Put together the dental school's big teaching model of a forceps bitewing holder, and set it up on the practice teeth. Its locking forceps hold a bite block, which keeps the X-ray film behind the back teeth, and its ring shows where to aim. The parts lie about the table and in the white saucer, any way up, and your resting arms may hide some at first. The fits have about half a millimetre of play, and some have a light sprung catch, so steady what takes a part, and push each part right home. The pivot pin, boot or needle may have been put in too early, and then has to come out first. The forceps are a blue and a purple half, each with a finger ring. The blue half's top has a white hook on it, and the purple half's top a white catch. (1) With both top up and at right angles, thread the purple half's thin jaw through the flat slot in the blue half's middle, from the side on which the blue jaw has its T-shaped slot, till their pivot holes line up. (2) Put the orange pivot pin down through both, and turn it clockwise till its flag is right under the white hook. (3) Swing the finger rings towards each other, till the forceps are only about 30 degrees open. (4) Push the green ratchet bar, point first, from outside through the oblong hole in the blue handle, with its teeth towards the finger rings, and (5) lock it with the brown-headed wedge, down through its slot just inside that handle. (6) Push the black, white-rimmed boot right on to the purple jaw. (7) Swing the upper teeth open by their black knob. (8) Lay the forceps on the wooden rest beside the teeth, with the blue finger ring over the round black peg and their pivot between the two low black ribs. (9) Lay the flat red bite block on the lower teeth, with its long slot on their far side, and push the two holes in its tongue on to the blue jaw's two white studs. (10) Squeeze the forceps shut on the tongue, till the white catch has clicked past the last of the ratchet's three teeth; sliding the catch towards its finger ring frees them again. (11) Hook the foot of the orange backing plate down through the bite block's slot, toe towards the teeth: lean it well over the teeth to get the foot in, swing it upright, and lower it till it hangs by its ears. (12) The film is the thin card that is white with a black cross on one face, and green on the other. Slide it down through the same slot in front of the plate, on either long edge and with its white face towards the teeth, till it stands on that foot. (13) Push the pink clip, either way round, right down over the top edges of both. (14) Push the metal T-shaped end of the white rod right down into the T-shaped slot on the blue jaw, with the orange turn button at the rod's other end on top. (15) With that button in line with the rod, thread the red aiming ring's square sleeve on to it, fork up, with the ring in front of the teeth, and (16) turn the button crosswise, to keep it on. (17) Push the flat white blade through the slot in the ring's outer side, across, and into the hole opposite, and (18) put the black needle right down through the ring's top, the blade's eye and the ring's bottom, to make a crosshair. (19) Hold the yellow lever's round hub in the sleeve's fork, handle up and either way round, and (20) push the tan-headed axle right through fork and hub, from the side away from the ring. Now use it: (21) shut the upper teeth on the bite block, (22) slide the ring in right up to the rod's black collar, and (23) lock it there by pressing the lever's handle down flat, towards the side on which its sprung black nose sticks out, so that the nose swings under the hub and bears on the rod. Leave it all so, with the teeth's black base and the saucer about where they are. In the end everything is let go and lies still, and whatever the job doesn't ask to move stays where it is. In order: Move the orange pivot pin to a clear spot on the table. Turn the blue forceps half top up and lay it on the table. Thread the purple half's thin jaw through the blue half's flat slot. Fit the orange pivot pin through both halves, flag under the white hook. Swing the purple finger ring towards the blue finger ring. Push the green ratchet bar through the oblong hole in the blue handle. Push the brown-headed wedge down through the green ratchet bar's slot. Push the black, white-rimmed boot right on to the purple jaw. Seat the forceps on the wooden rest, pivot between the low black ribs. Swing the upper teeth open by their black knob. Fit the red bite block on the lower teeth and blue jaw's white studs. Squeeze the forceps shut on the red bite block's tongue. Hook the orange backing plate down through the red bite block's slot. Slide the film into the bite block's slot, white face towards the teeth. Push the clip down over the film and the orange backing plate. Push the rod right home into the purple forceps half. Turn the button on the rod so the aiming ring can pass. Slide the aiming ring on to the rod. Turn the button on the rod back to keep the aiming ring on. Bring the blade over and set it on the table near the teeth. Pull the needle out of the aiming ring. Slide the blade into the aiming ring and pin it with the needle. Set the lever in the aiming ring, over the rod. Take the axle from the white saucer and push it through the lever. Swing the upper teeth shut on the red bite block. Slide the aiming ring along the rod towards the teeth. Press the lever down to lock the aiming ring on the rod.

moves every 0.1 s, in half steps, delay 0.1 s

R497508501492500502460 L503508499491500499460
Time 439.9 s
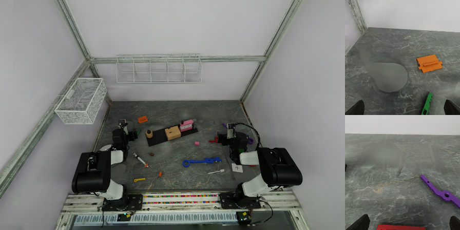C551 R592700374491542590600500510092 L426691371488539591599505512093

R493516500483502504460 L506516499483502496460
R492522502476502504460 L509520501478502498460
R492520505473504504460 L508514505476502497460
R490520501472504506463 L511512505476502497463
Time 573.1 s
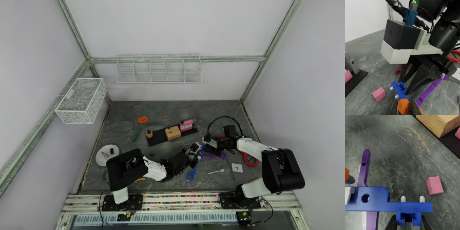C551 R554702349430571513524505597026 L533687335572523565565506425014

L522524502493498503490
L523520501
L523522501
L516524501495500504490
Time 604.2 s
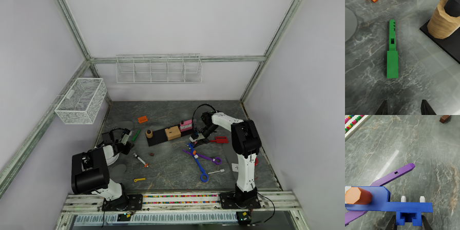C551 R534702355441569458447505584026 L427708356531574559590499456039

L486480517513494506500
L489478517513496506500
L492478516514496504500
L492478516514496504500
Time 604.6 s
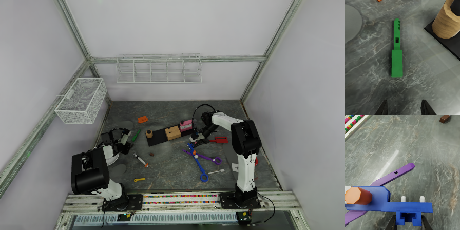C551 R534702355441569458447505584026 L426708356529574560590500457039

L493480515512498503500
L495484511509498504500
L496492507
hold
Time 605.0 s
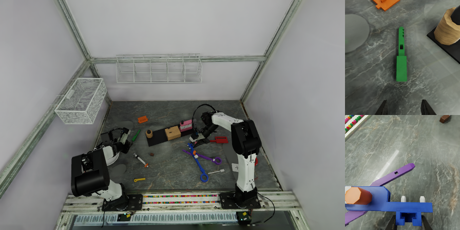C551 R534702355441569458447505584026 L425706357527571565591503458039

hold
hold
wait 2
L504512512
L508520524501500498500
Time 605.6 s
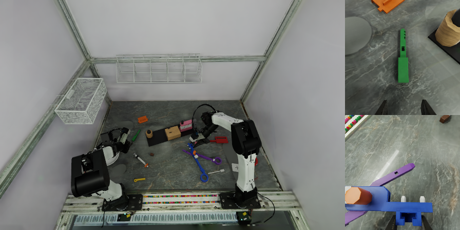C551 R534702355441569458447505584026 L425706358527571565591504458039

L511526531504498498500
L509522530
L509514527
L508514522502500501500
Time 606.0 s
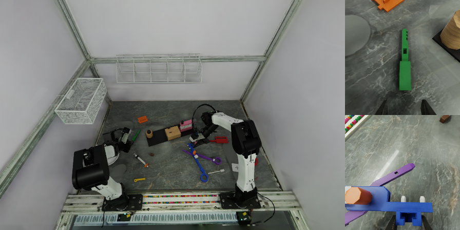C551 R534702355441569458447505584026 L426709361526570566592504460039

L511518516
L512520515498502499500
L509514513
L507514514498502499500
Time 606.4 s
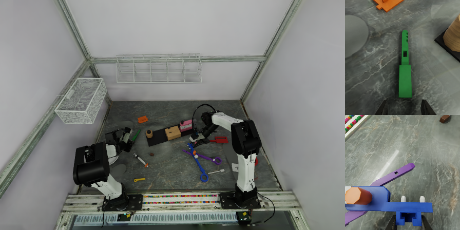C551 R534702355441569458447505584026 L427712362526571566592503460039

L509514515
L510514514
L507508514
L505502515
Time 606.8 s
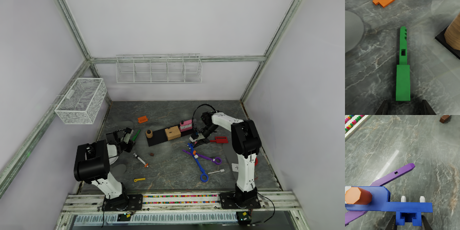C551 R534702355441569458447505584026 L428713362527571565591503460039

L504500512
L504502512
L505502510
L503500509
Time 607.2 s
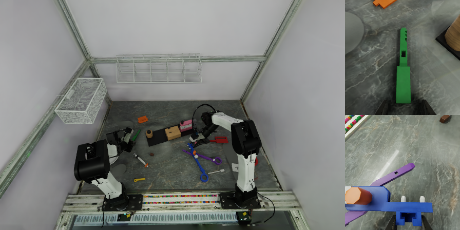C551 R534702355441569458447505584026 L428714363527571565591503459039

L503500507
hold
hold
hold
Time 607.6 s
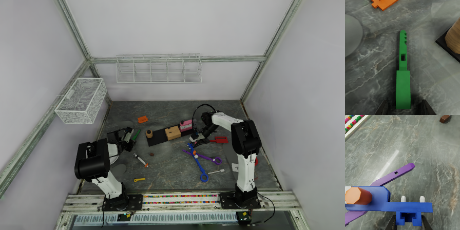C551 R534702355441569458447505584026 L428714364527571565591503459039

hold
L500498500500502500468
L500498500500502500468
L500500500498502499484
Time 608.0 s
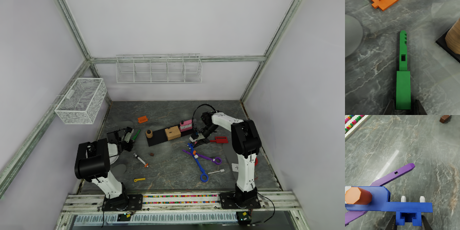C551 R534702355441569458447505584026 L428713364527571566591503459015

L499502497498502499493
L500502496498500499493
L502504494498500499493
R509482527497512498490 L505484477492504497490
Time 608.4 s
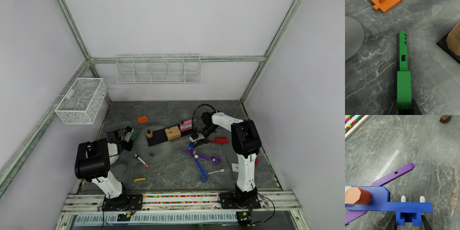C551 R534702355441569458447505584026 L428713365527571566591503459015

R518464554495524497490 L507464459486504496490
R523458572495528497490 L514438449491508496490
R524466570492528497490 L514418449498510499490
R521480556489526498490 L516418449503512499490
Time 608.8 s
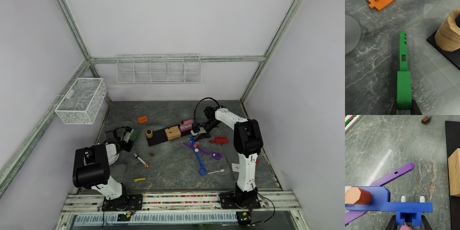C551 R537693366437571469456500590026 L429705360529572563590502457015

R515492550487524499490 L532436440498514499490
R515494550487524499490 L546452432495518497490
R514492559488524500490 L557464425492520497490
R509500541489518502490 L547482438491518496490
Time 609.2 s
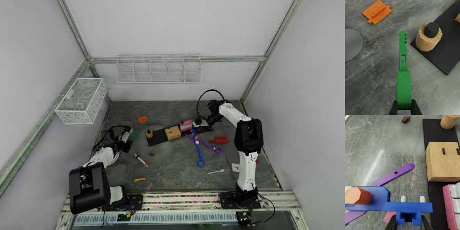C551 R540688375434571476466500594026 L433694353531571563587504451015

R504510519487510501490 L554494435489518495490
R499520502487506501490 L561500430486518496490
R494522498487504501490 L573496423488520497490
R493522503489504502490 L577488428494520498490
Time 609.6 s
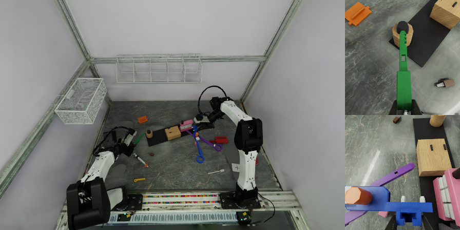C551 R542686378434571477469502595026 L442691345539573557581502442015

R493522503492504502490 L574490436496518500490
R493518503493502503490 L564496444496514500490
R496508502 L563500450496512500490
R496502502 L564502453496510500490
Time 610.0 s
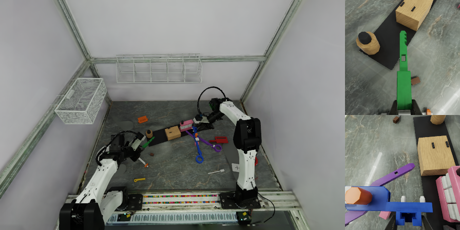C551 R541689377433570475471506595026 L454687338546571552573503431015

R498502503 L566502457497510501490
R498502503 L566502459497510501490
L564502463500510500490
L567502467500510500490
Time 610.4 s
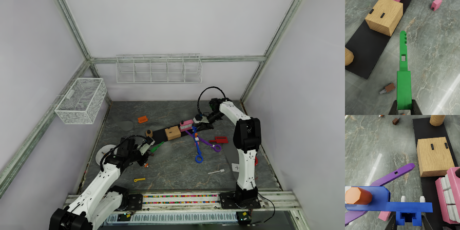C551 R541689378432569475471505595026 L467686332553572545563502422015

L543500480503504499490
L545498486506504499490
L552498486507506497490
L572498477507514497490
